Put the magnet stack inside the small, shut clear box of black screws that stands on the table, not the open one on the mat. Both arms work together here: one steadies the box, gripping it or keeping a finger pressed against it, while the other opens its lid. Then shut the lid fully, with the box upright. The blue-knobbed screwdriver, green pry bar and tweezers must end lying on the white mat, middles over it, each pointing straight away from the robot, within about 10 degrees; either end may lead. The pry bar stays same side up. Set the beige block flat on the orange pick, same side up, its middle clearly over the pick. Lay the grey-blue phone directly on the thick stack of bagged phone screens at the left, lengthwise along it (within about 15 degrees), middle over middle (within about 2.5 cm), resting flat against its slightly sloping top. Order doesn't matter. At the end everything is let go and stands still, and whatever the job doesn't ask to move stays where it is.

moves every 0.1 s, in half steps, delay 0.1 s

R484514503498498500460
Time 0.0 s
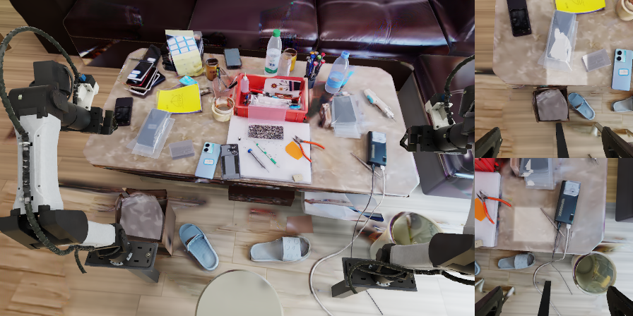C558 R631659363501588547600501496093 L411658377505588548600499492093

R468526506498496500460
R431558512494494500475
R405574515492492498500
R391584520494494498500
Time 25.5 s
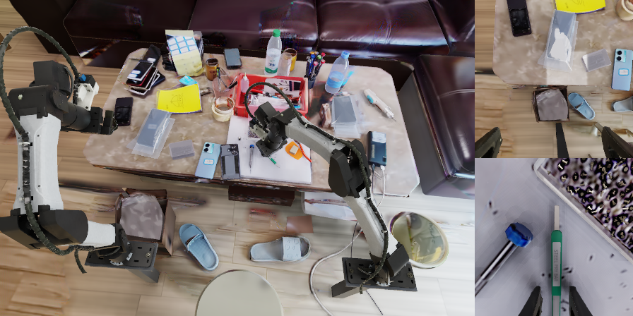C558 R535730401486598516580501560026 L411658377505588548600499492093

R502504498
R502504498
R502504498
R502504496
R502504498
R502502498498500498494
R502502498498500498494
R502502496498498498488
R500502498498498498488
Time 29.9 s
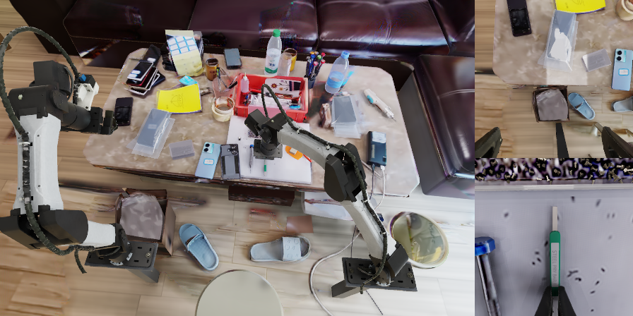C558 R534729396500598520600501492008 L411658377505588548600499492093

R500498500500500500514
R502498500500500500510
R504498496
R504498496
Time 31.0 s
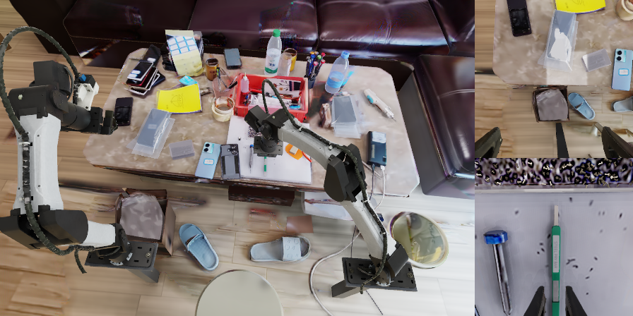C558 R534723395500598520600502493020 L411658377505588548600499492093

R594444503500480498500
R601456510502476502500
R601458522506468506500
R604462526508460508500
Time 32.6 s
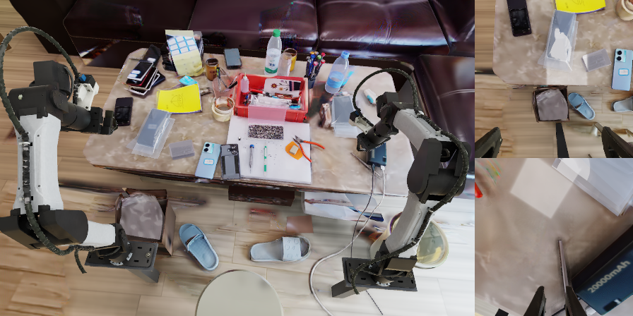C558 R623717398491598517587500549020 L411658377505588548600499492093

R505504522506478506500
R495498522506484506500
R491496523506490506500
R493496520506492506500
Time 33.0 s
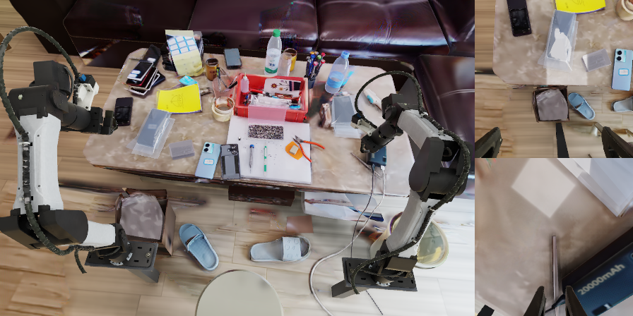C558 R625719398489598516582500557020 L411658377505588548600499492093

R493498520504494506500
R493498520504494506500
R495498516504496506500
R496498508
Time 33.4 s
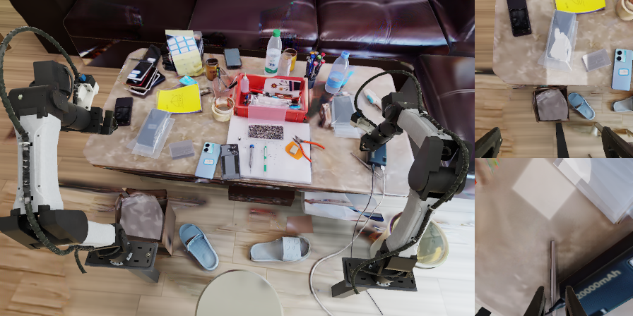C558 R624718400488598517581500558020 L411658377505588548600499492093

R498498504
hold
hold
hold
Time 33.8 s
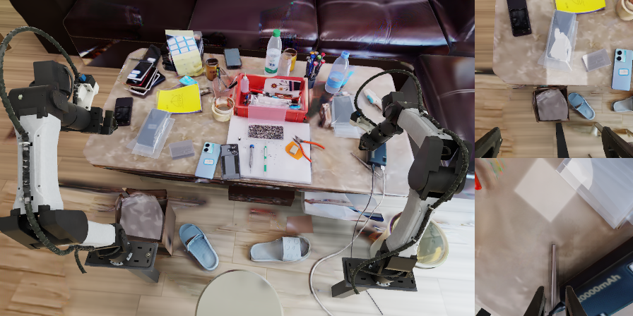C558 R624718401486597518580501559020 L411658377505588548600499492093

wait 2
R500518500
R500536500
R498564498
R495588490496502498500
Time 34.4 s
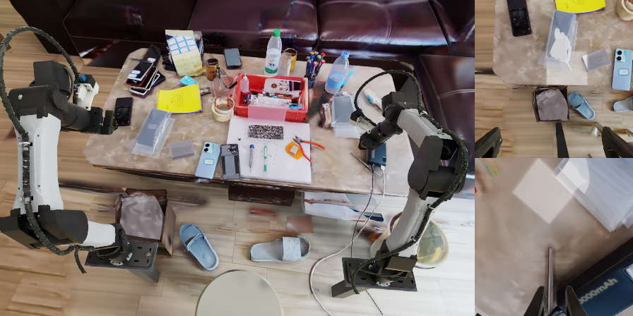C558 R624720402486597520581500559020 L411658377505588548600499492093

R495586490
R496570496
R498542502
R500528502
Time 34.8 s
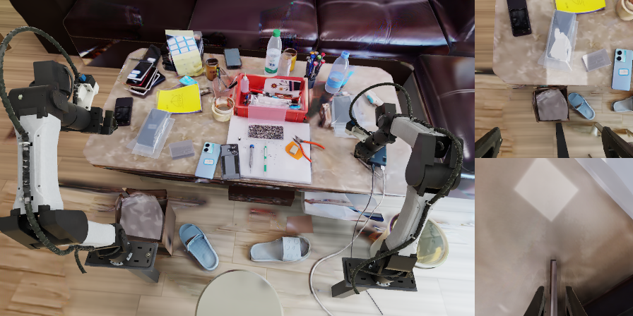C558 R624732401486597517581501559020 L411658377505588548600499492093

R500518496
R497516490
R497516486
R497516484494502500500
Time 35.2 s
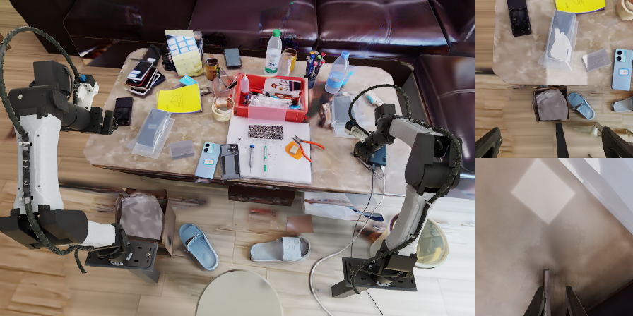C558 R624732403486597520581499559020 L411658377505588548600499492093

R497516482494502500500
R495516482494502500500
R495514484494502500500
R497512484494502498500
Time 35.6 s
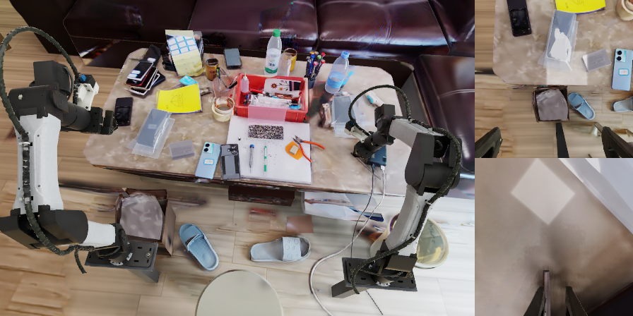C558 R624733403486597521581499559020 L411658377505588548600499492093

R499510484494502498500
R499510484494502498500
R499510484494502498500
R499510484494500498500
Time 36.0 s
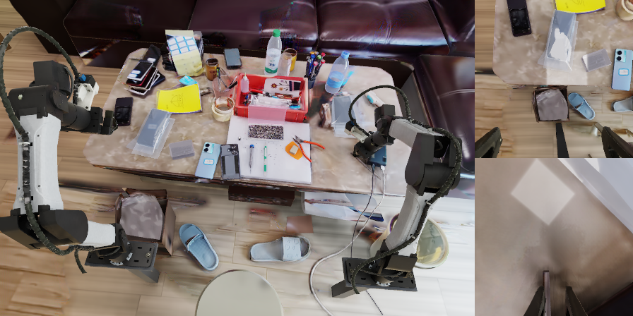C558 R624733403486597521581499558020 L411658377505588548600499492093

R499510484492500498500
R499510484492500498500
R499510484492500498500
R499510484492500498500
R499510484494500498500
R499510484494500498500
R499500488494500500500
R498492492492500500500
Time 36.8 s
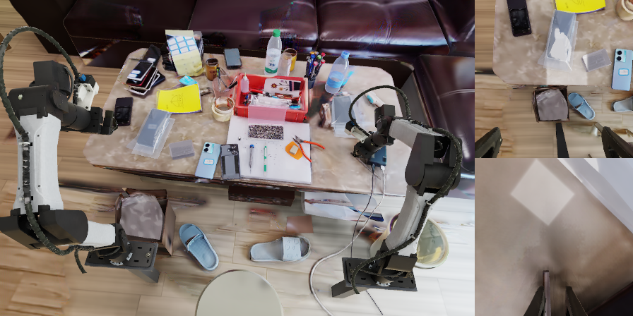C558 R624733403486597521581499558020 L411658377505588548600499492093

R497490490492500500500
R499490488494500498500
R502490492
R502482504
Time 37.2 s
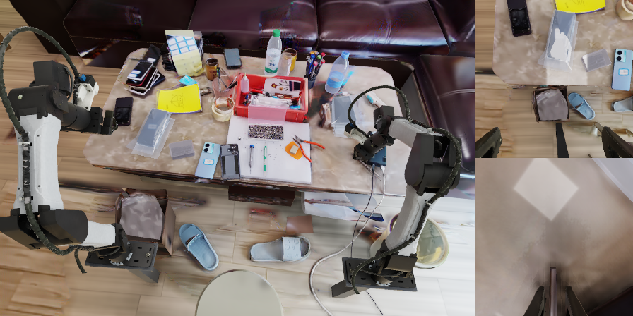C558 R624734400486598516581502558020 L411658377505588548600499492093

R502484506
R502488506
R502490506
R502494506
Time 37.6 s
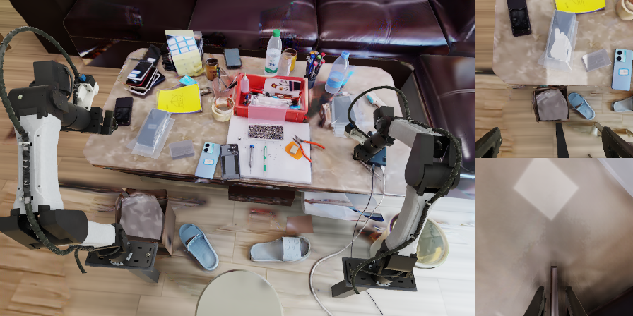C558 R624734400487598516581502558020 L411658377505588548600499492093

R502496506
R502498506
R502500506
R502502506
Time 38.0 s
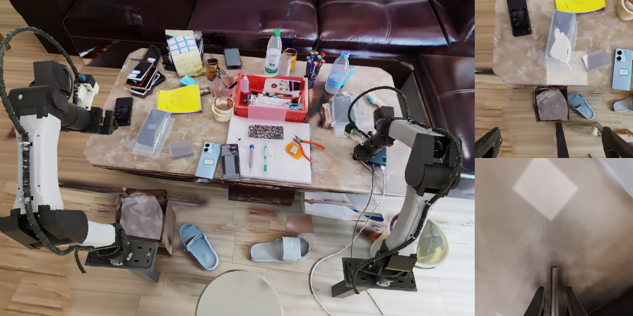C558 R624734400487598517581501558020 L411658377505588548600499492093

R502502506
R502502506
R502502506
R502502506
R502502506
R502502508
R502502506
R502502506
R502502506
R502502506
R502502506
R502502506
R502502506
R502502506502500500495
R502502506502500500495
R500502506502500500491
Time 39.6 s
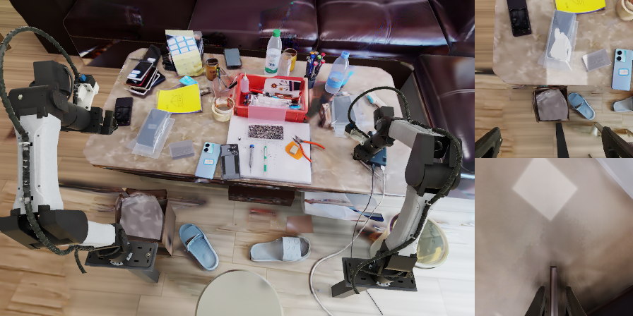C558 R624734400487598517581501558018 L411658377505588548600499492093

R500502506502500500492
R502502506502500500493
R502502506502500500495
R502502508502500500495
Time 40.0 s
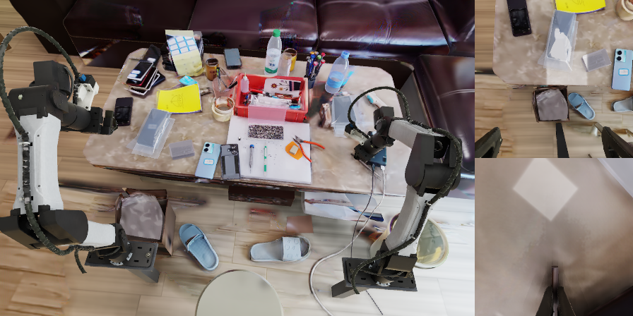C558 R624734400487598517581501558006 L411658377505588548600499492093

R502502508502500500495
R502502508
R502502508502500500505
R500500508
R496498506
R494496506
R490496507
R481494513
R471494520
R463494524
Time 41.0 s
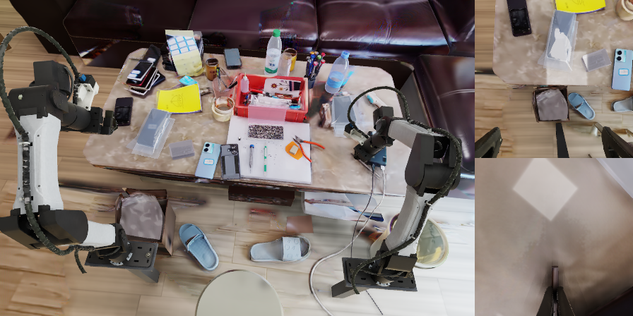C558 R623734400487598517581501558006 L411658377505588548600499492093

R500500500500500500500
R500500500
R502500496
hold
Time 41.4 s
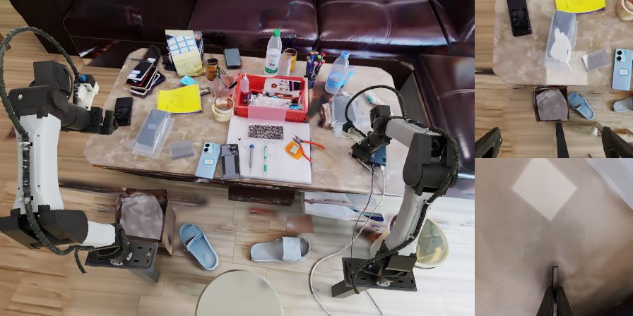C558 R622734401488598517581500558006 L411658377505588548600499492093

R498496496502498502500
R498494496504498504500
R498490496506498506500
R498486496506498508500
R494486500504498508500
R488486503502498506500
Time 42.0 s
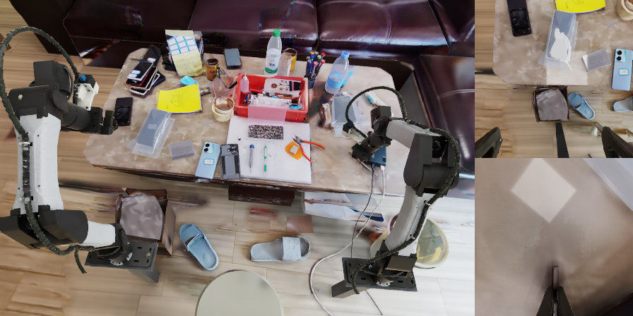C558 R622734401487597519581500558006 L411658377505588548600499492093

R484484505502498506500
R482484507
R475482513
R465482520
R455482527
R452482529
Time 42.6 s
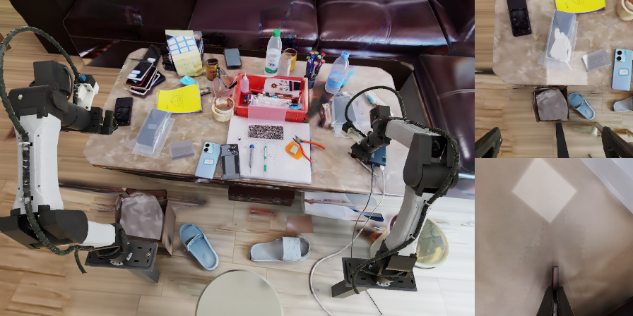C558 R621734402487597519581500558006 L411658377505588548600499492093

R456474529504500504500
R459466526
R461448520502506504500
R463428518502510502500
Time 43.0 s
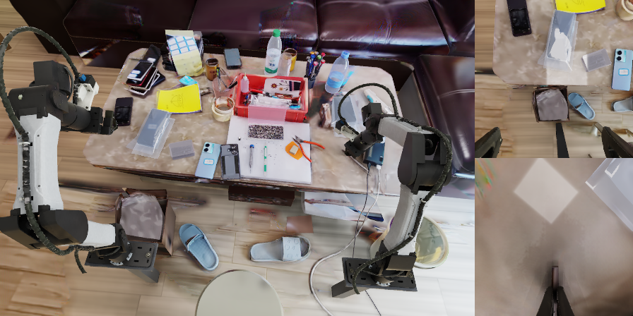C558 R615734404486597518581501559006 L411658377505588548600499492093

R455402511500522500500
R450386507500530498500
R462402504502526498500
R480418505506520500500
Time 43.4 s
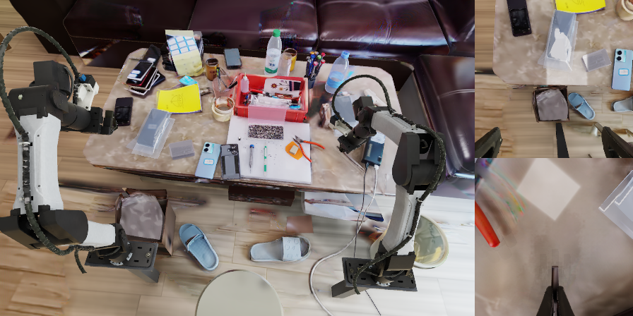C558 R607728405488598514585503553006 L411658377505588548600499492093

R500432506508514500500
R507434512512510499500
R505432518516506501500
R503432522518504501500
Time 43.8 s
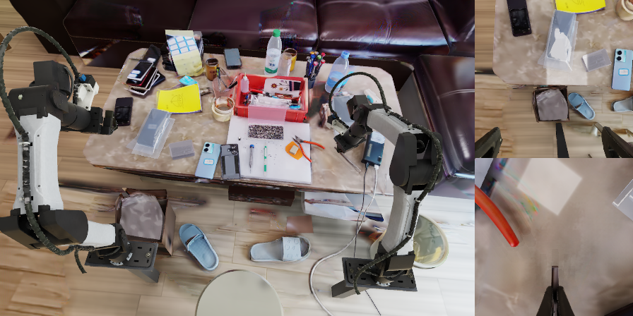C558 R605727402490599510588504548006 L411658377505588548600499492093

R503436522518502501500
R503452518514502501500
R502478508506500502500
R500502500
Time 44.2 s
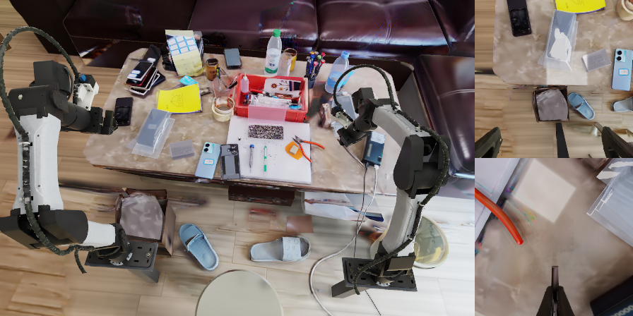C558 R606718405490598519588500547006 L411658377505588548600499492093

R500512496
R498512498
R498512498
R498510500
R498510500
R498510498
R498510498
R498510500
R498510500
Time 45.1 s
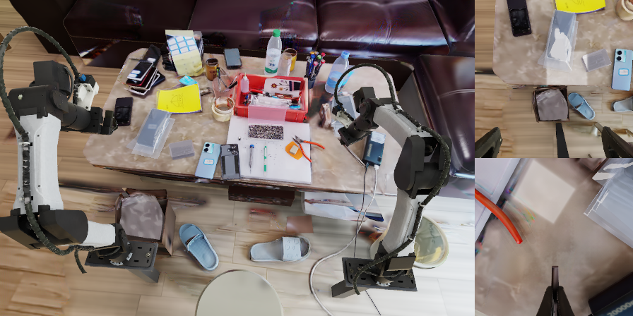C558 R606717405490598519589501547006 L411658377505588548600499492093

R498506500
hold
hold
hold
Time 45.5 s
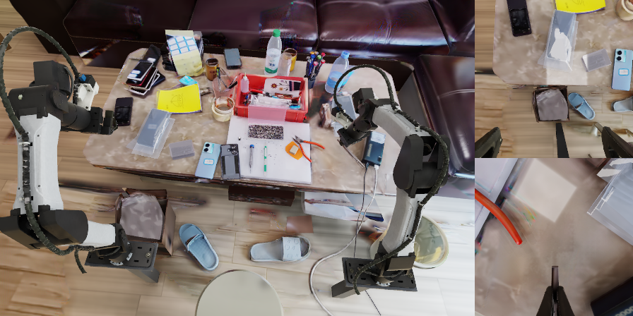C558 R606719405489598517589502546006 L411658377505588548600499492093

R512504497502516500500
R524510493502532500500
R535516488500546500500
R541512488502554498500
R544502496506558496500
R544498498510560495500
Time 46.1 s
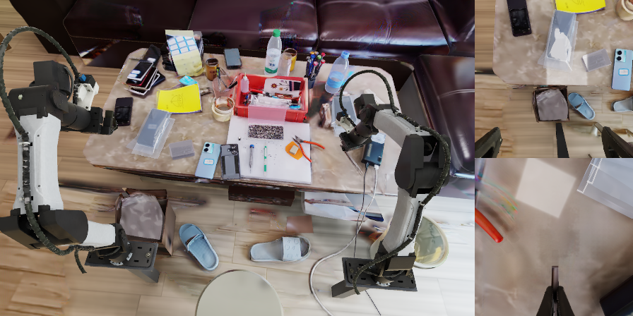C558 R610724402491599515595504530006 L411658377505588548600499492093

R546492497510560495500
R548492497510560495500
R548496499510560493500
R546504497510558493500
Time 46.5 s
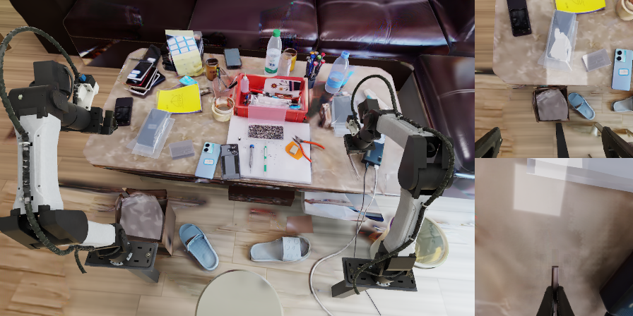C558 R615728400495599516600504504006 L411658377505588548600499492093

R542510498510554493500
R542514498510550493500
R540504502512538493500
R540496502510524493500
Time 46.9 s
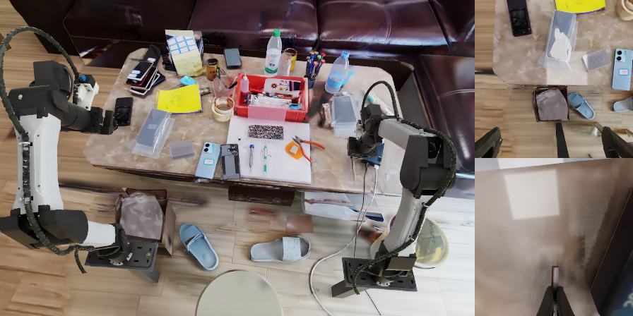C558 R620732398500599516598503480006 L411658377505588548600499492093

R538488502510514493500
R538484502508510494500
R534484500508506494500
R530482498506504494500
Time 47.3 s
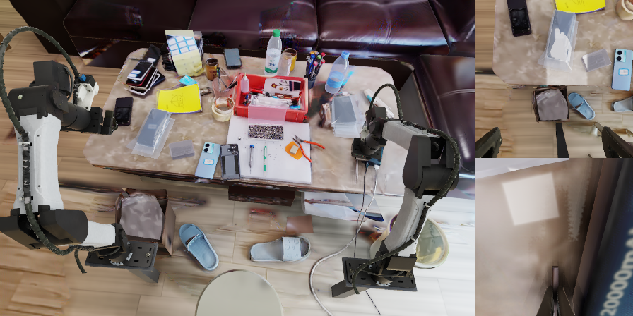C558 R624734398502598517596503473006 L411658377505588548600499492093

R526482497506502494500
R528482496506502494500
R530482494506502494500
R532482494506502494500
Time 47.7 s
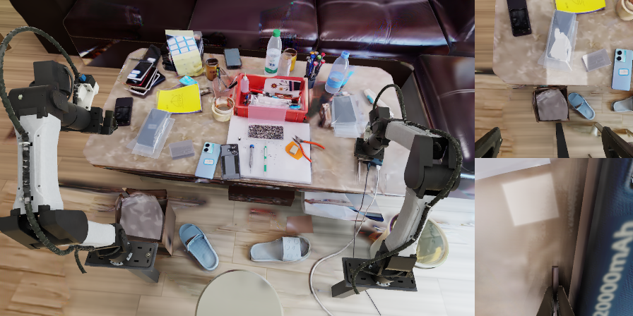C558 R627734398501598518596504472006 L411658377505588548600499492093

R526482497506502494500
R520482497506500492500
R516482497506500492500
R514482497506500492500
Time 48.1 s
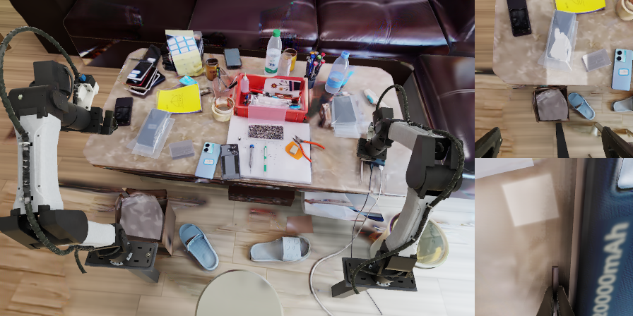C558 R629734398501598518596504472006 L411658377505588548600499492093

R514482497506502492500
R514482497504502492500
R514482499504502494500
R512488501504502494500
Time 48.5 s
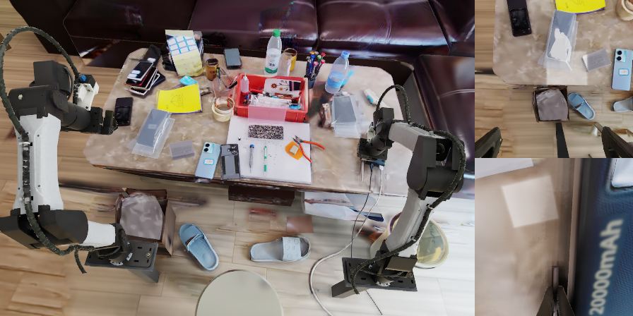C558 R629732397502598519596503472006 L411658377505588548600499492093

R508494500
R504500498
hold
hold
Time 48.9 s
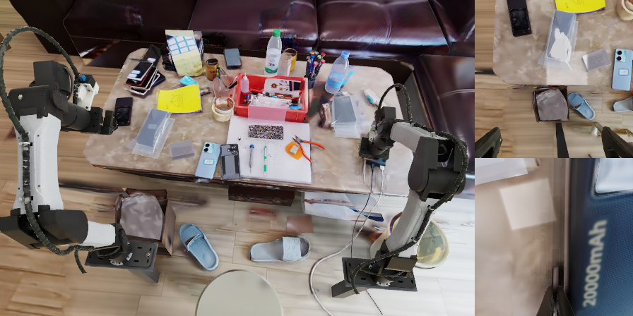C558 R630731397505598520596501472006 L411658377505588548600499492093

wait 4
R490492501
R484482501
R460458504500498502500
R440434505
R407412513500494504500
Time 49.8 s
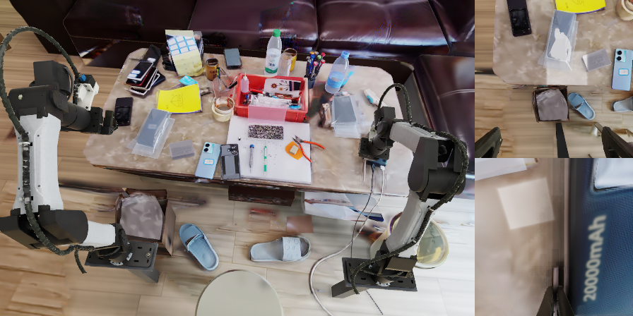C558 R629730397506598519596500472006 L411658377505588548600499492093

R385402516502490504500
R358422512500490504500
R344448505496492504500
R334472501492494504500
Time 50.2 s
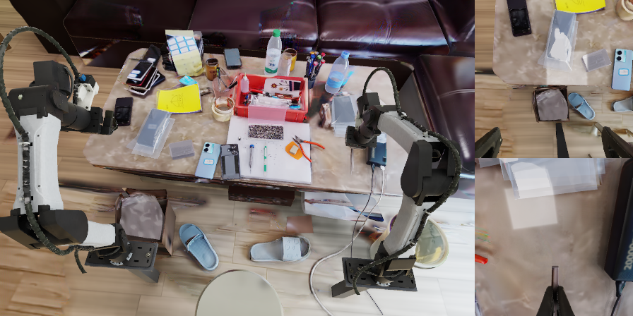C558 R611716401504597523598500480006 L411658377505588548600499492093

R332488505492496504500
R336512507488498503500
R340528503486498501500
R354532500486500501500
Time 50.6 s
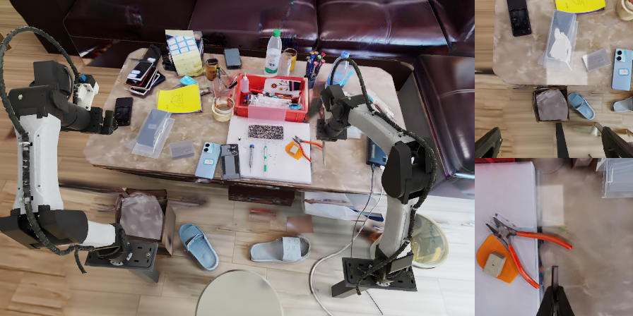C558 R583711404501597525599502488006 L411658377505588548600499492093

R368528497488502501500
R390526496490502499500
R404526495490502499500
R415530493490502497500
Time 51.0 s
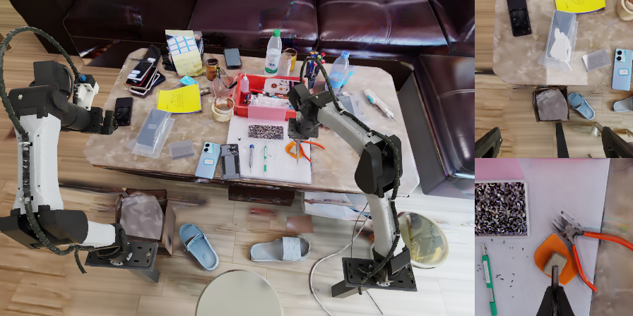C558 R561712406499597524600503492006 L411658377505588548600499492093

R419536492488502497500
R441554489488502497500
R459572484488502497500
R485586479488502495500
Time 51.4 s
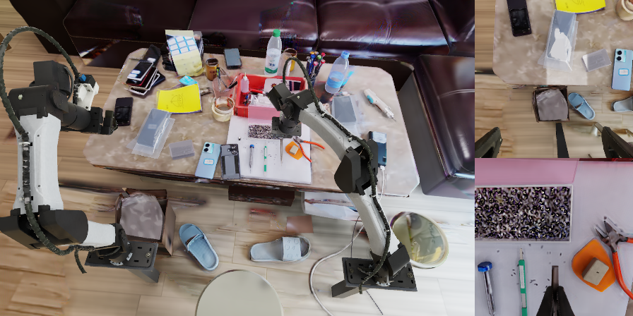C558 R548714408498597524600504493006 L411658377505588548600499492093

R489590487490502497500
R492580496494502498500
R486558505
R484546505
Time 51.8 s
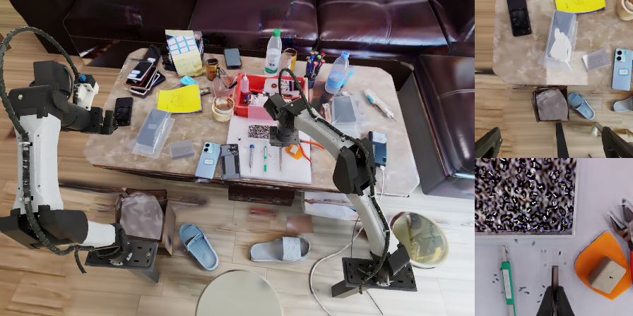C558 R548723405501598519600500493006 L411658377505588548600499492093

R486540503
R488534501
R490530499
R492530496
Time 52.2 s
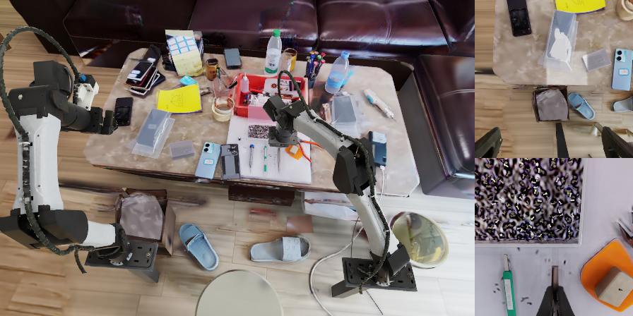C558 R547725406500598521600502493006 L411658377505588548600499492093

R492532494
R492532492
R494530494
R496524494
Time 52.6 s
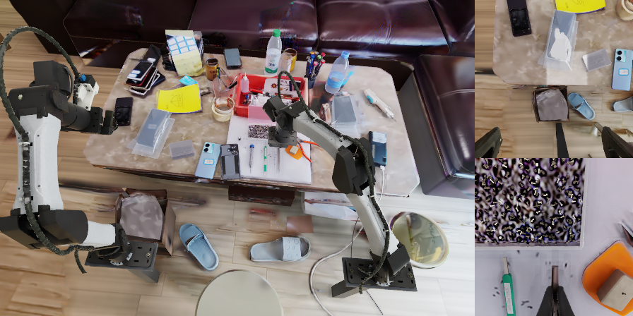C558 R547726406500598521600502492006 L411658377505588548600499492093

R496512494
R496500496
R494496498
R496496498
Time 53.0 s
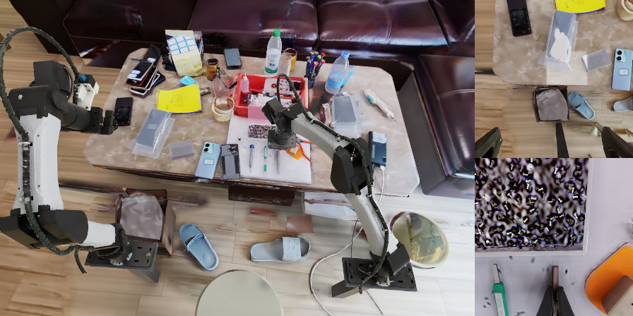C558 R547729406501598519600501492006 L411658377505588548600499492093

R496496498
R498496498
R498496498
R498496498
R498496500
R498496500
R498496500
R500496500500500500515 L500500500500500500492
R500496500500500500515 L500500500500500500492
R500496500500500500511 L500500500500500500495
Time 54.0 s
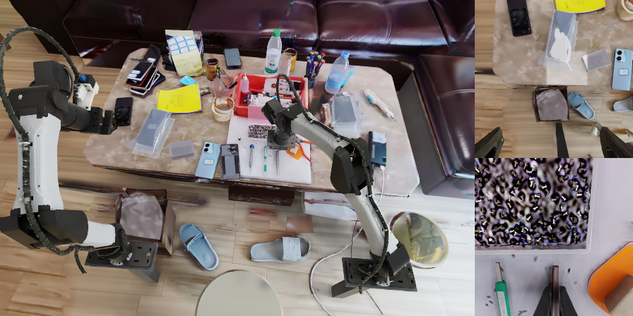C558 R547729406500598519600501492014 L411658377505588548600499492088

R502496502
R502496502
R502496502
R502482502 L508512506500506500500
R502472500 L515526511500514500500
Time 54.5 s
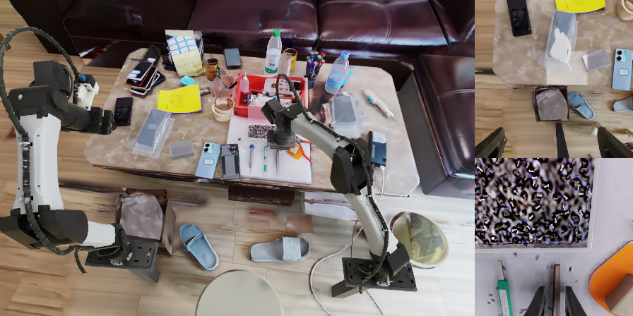C558 R547729406500598519600501492020 L411658377505588548600499492085

R502448500 L532554526500530500500
R502436498 L550572539504546500500
R490436499506492500500 L563584553508558500500
R482452495510482499500 L569586560512564499500
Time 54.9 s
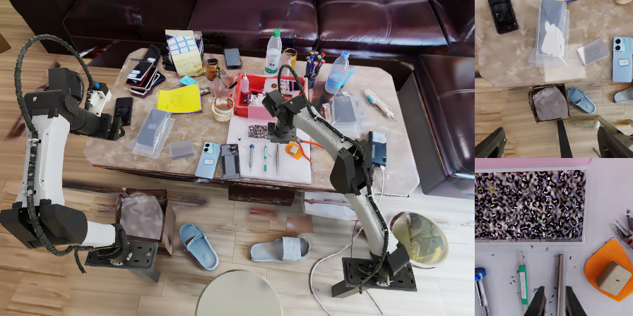C558 R545718408497597523600505492020 L415668379511590542598498479085

R475482489512474497500 L572588568514568499500
R466474498520468501500 L576596574514572497500
R455454517533468508500 L578602576514574497500
R448442533541466514500 L580604576514576497500
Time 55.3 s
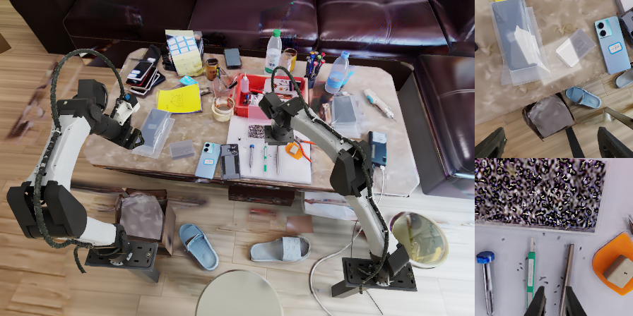C558 R542719404497597523600503503020 L425685386525590536586497449085

R446446539543466516500 L582602574516578495500
R446454539543466514500 L582602572516580495500
R446462537543468514500 L580598564514576495500
R444464535541468514500 L577594558512572493500
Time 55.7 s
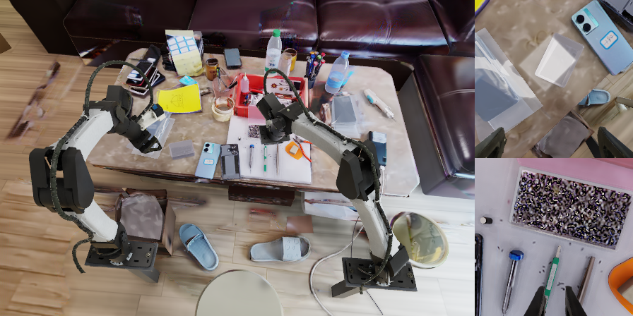C558 R535716406487593535598507519020 L436704396537589525562496422085

R442462535543466516500 L567572550514562493500
R440460537543466516500 L557550549516554491500
R440462535543466518500 L542528534514540493500
R438462535541466518500 L533516524510530493500
